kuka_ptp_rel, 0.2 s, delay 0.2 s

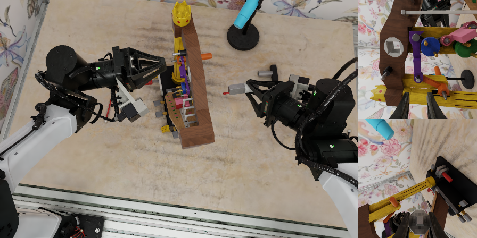R joints 9 86 57 -3 -35 85, 405 -140 202, 59 68 -43, -47 -15 -87, 24. L joints -10 99 58 47 63 84, 400 76 279, 28 -96 4, 1 -4 -100, 23. Camera 159 1 764, 25 4 -97, 13 -99 -1

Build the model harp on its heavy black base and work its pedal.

R: PTP_REL {A1 1.28, A2 -0.98, A3 -1.70, A4 7.73, A5 1.12, A6 1.69}
R: GRIP(0.0)
L: GRIP(22.6)
